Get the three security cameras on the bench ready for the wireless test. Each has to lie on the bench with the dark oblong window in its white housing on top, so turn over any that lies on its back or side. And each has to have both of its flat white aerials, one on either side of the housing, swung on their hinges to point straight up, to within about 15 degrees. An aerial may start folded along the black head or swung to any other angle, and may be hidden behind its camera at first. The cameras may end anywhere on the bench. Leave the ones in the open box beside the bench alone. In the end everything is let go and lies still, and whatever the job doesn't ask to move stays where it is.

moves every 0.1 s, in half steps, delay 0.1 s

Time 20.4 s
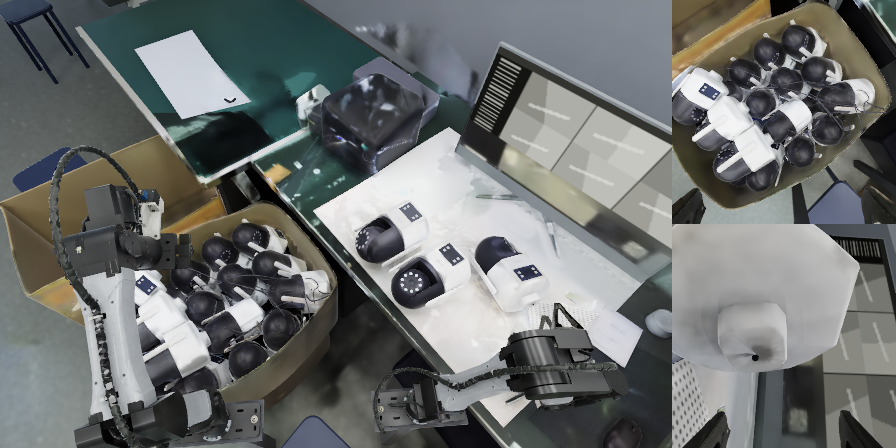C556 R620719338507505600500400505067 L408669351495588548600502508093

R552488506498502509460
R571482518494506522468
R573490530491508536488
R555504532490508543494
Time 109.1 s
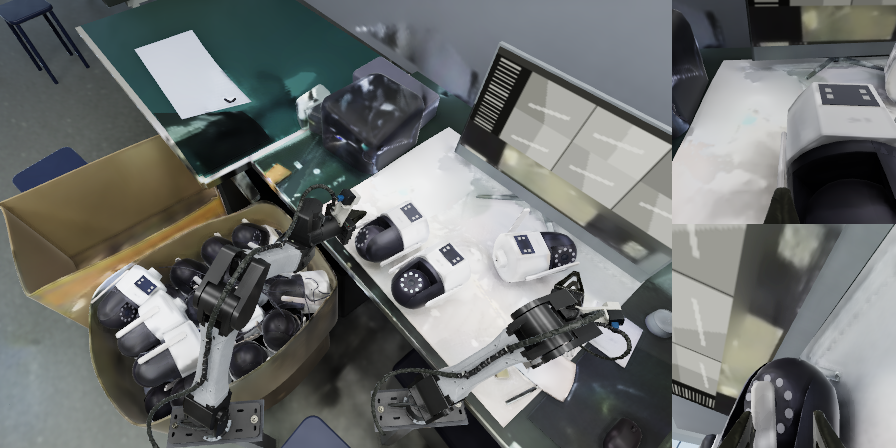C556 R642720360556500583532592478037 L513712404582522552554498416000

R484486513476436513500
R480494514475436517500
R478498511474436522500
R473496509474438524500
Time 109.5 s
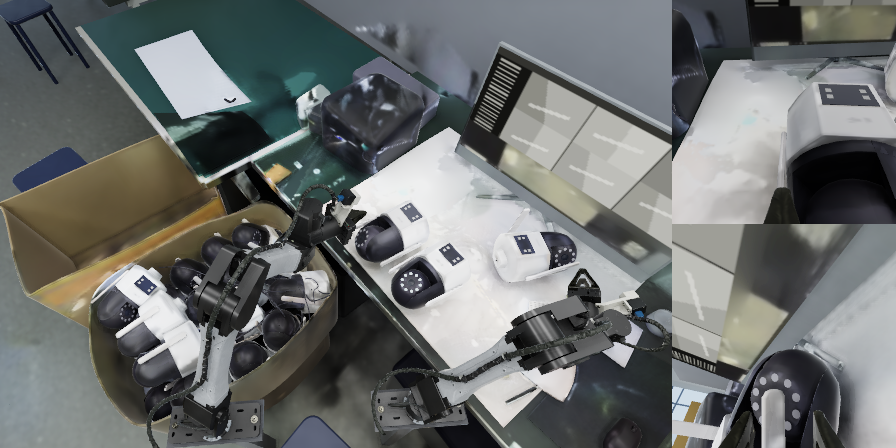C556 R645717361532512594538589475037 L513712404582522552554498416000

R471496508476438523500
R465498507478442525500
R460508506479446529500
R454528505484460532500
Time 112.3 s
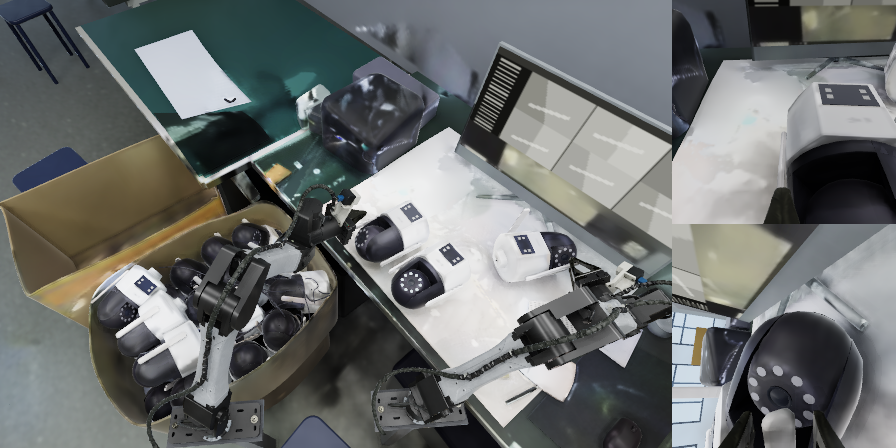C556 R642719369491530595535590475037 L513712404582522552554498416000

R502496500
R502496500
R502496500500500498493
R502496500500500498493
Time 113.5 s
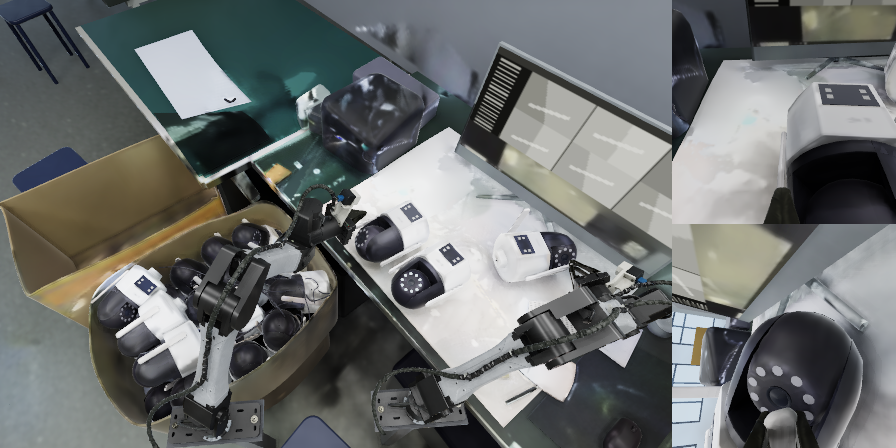C556 R642719369491530595535590475016 L513712404582522552554498416000

R496478499503500483490
R489464498505500466490
R483450497509500451490
R477444496511502443490
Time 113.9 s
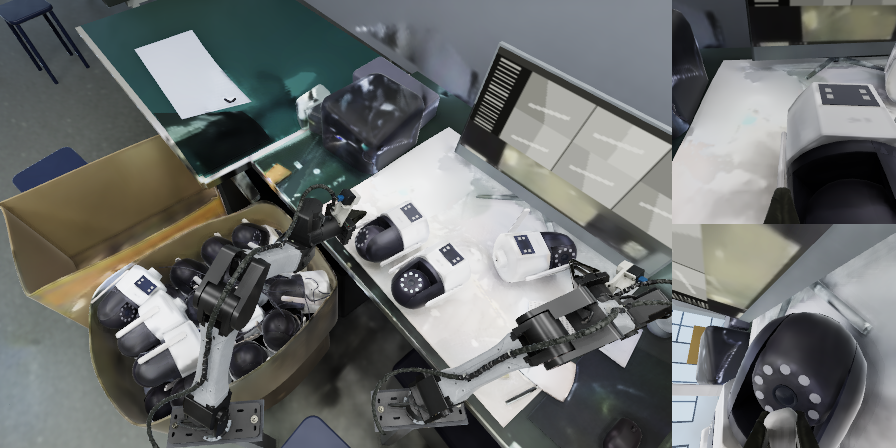C556 R641717369493529595542588476016 L513712404582522552554498416000

R475444495513502440490
R473446495513500440490
R471448496513500440490
R467452496513500440490
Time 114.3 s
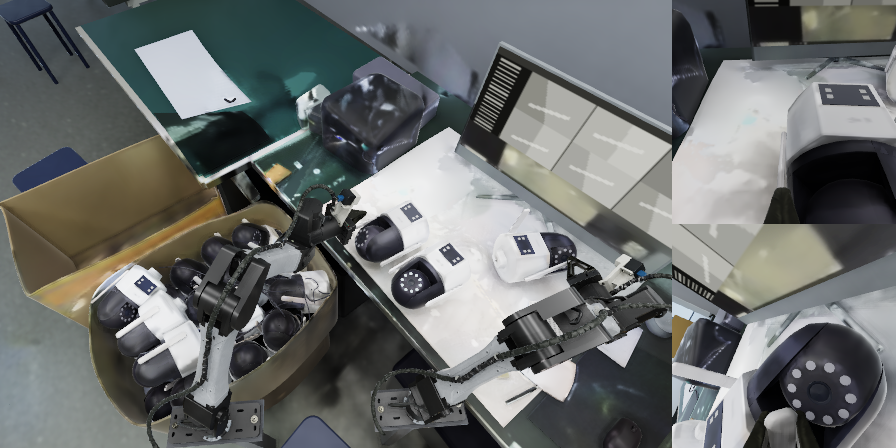C556 R637711368502525597564574479016 L513712404582522552554498416000

R464454495512500438490
R460458496512500438490
R460460494512500438490
R458464494514500438490
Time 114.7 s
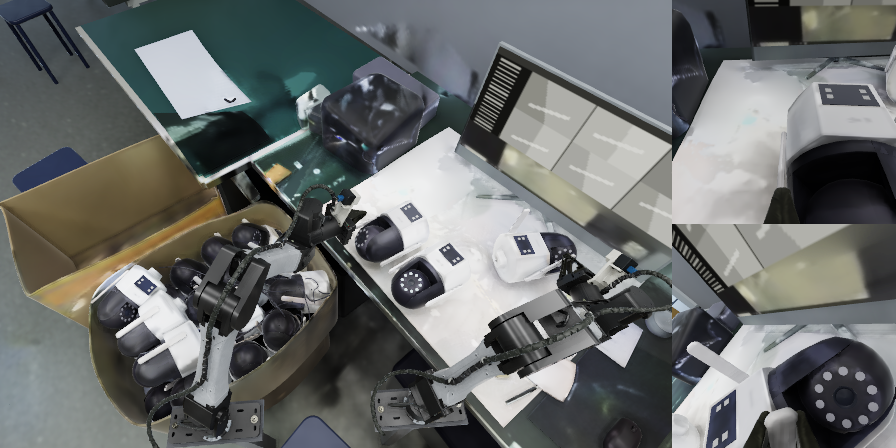C556 R631705367508519598582554483016 L513712404582522552554498416000

R456468493514500438490
R456472495513500442490
R460476496512500447490
R467480496509500455490
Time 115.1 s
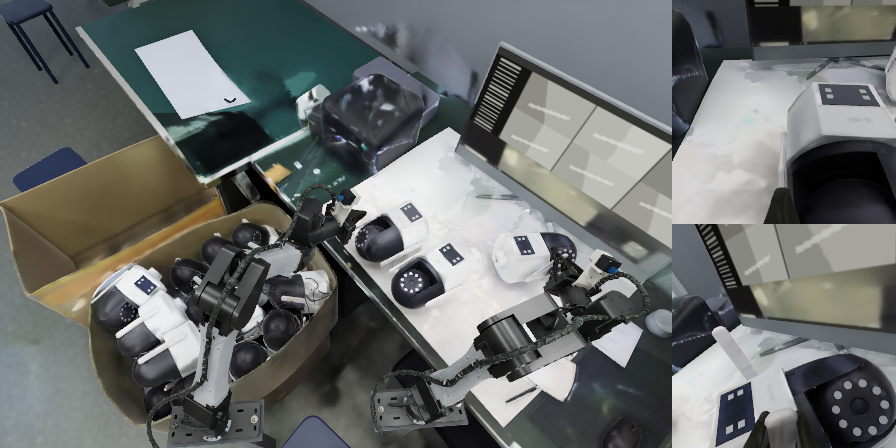C556 R625702365511511599594531486016 L513712404582522552554498416000

R477484498507500466490
R482488500506502470490
R482488500507502472490
R480490500506502470490
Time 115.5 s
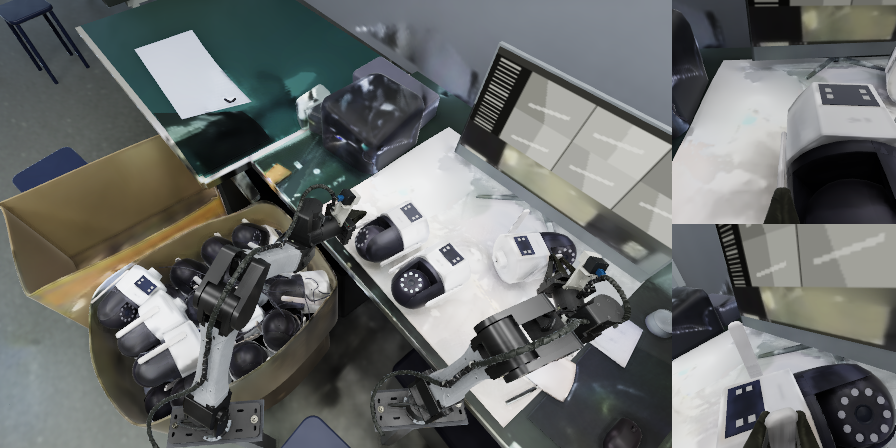C556 R621701364511506599598518488016 L513712404582522552554498416000

R478490500506502470490
R478490500506504470490
R482492502505504476490
R488492502505504483490
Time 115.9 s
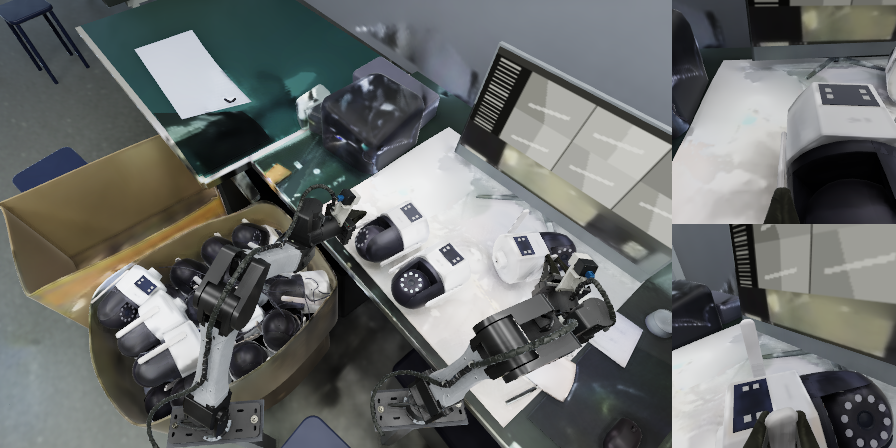C556 R618700364511503599599507489016 L513712404582522552554498416000

R495492503502504489490
R497494505503504493490
R499494504503504493490
R498494502503504493490
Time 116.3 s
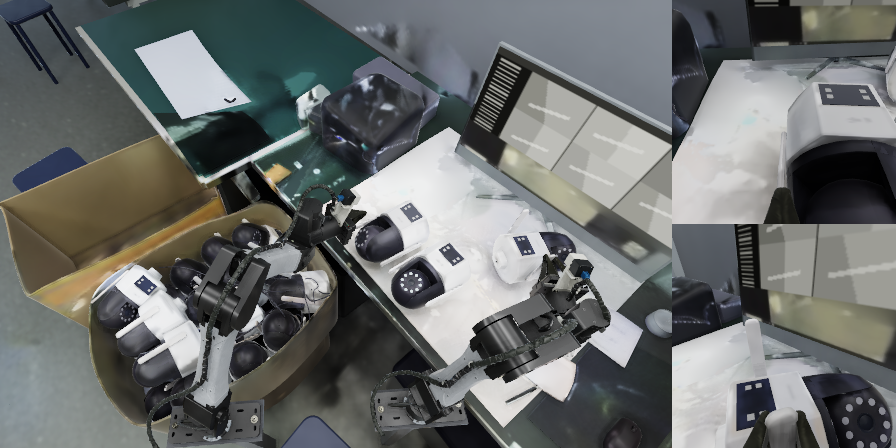C556 R618700364511502599599504489016 L513712404582522552554498416000

R500494502501504496490
R500494502
R502494502
R502496500
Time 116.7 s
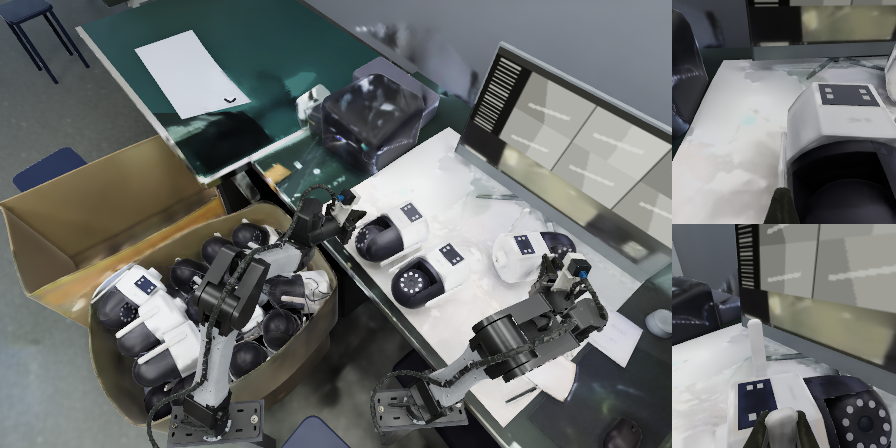C556 R617700364512501599599502488016 L513712404582522552554498416000

hold
hold
hold
hold
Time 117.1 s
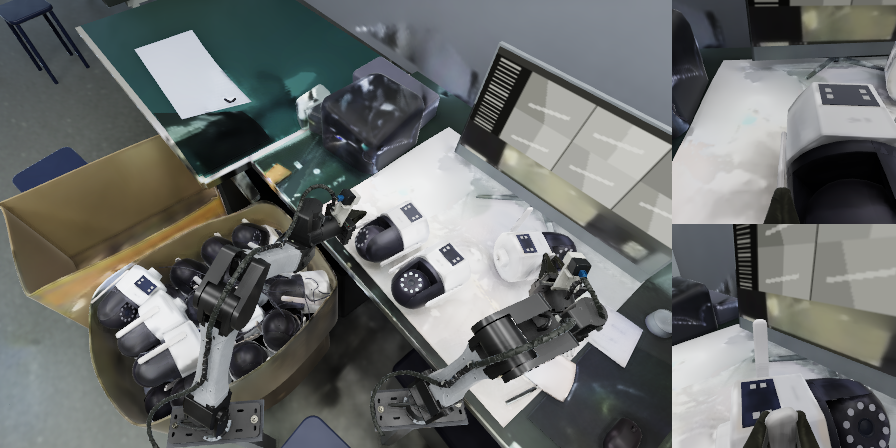C556 R617699364513501599599501487016 L513712404582522552554498416000

R499500496500500500518 L485502497500500500515
R498500492500500500518 L471504496500502500515
R496500468500500502514 L451510487500504500512
R493498444 L436510484
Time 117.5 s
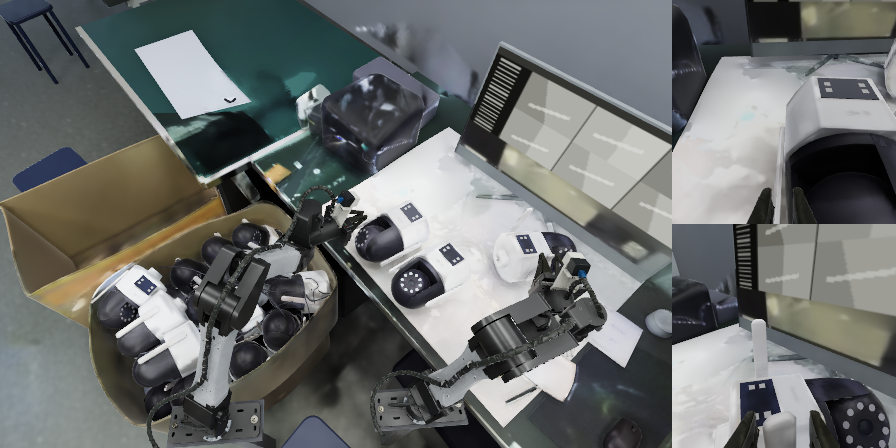C556 R617700364513501599599501487033 L512714404582524552554496416014

R476498431496498501500 L439510480505506497500
R458500431492494500500 L456506474509508496500
R427504453482490502500 L483500477513510495500
R410514469473488505500 L498498482513510495500
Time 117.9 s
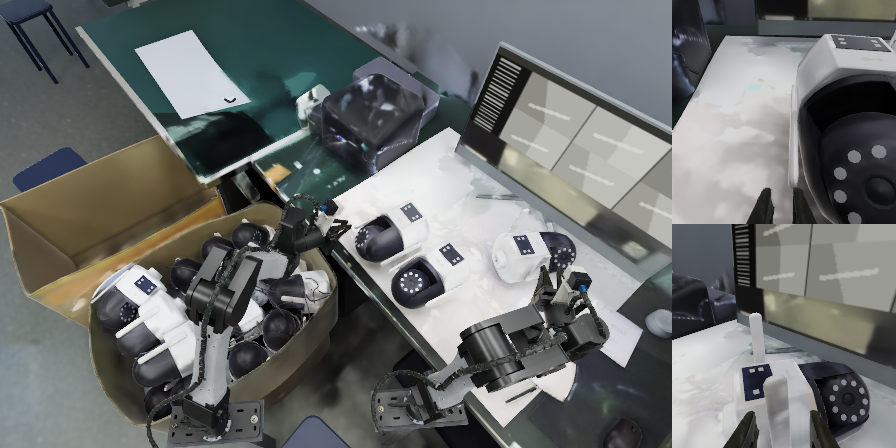C556 R614698355516502599599498484033 L502722401582526551554493416014

R412524479469488510500 L504496491511508496500
R414536499463488518500 L503508493510506498500
R413548522458490523500 L503524493504504499500
R424546527460492524500 L502532491
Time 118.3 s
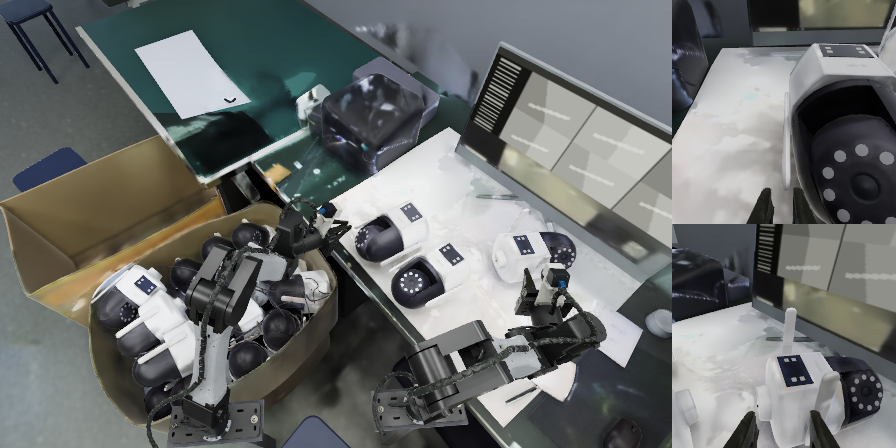C556 R601695353512514598599491489033 L502720400584521550552497414014

R437528533459496518500 L502534491
R449520539458500516500 L502528491
R450514545460500514500 L501524494
R453510548460502512500 L501522494
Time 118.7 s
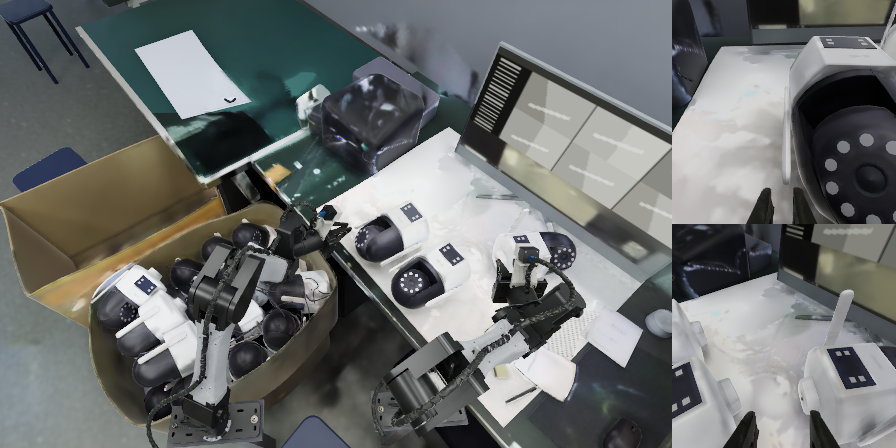C556 R589697361505533594600494497033 L502722400584521550552497414014

R459510549457506511500 L500522492
R464504552459506510500 L500520492
R466506556458508513500 L500520492
R471514557456510513500 L499520494
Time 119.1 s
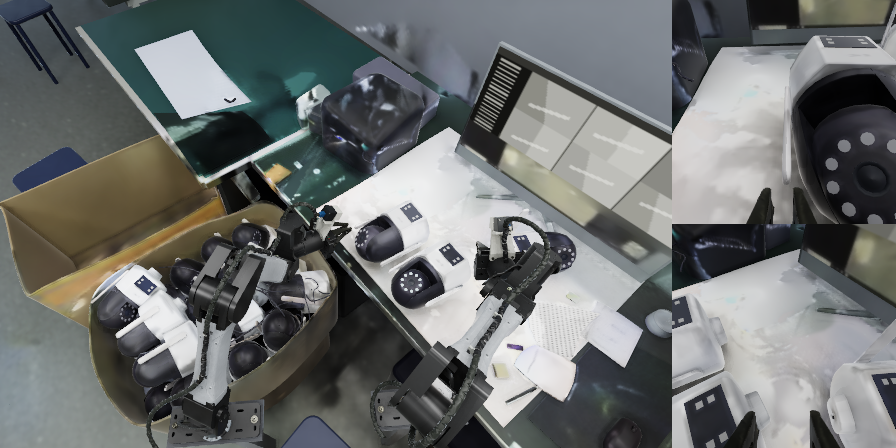C556 R579695371502548588600492502033 L502722400584521550552497414014

R470516555456510513500 L499520494
R468514555456510513500 L499518494
R468514555453510511500 L501510494
R469514549455508511500 L502502498
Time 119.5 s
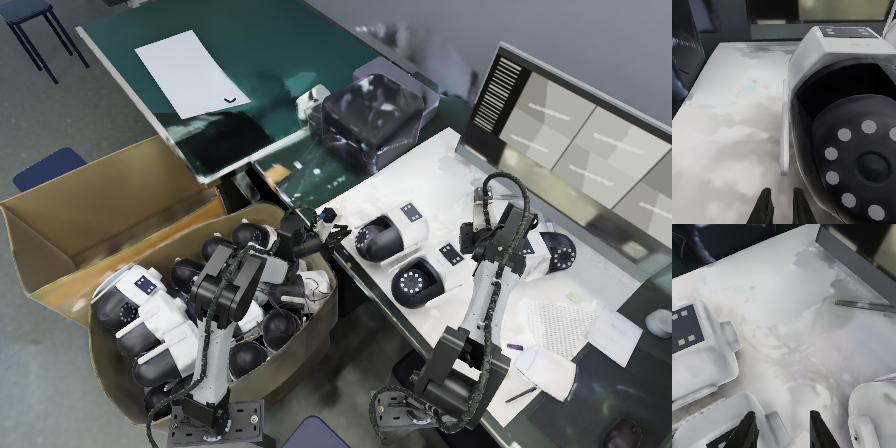C556 R572694383500564577600493506033 L502725399584522549551497414014

R467518547453508511500
R462522544451508512500
R465524538455508511500
R458530535453506509500
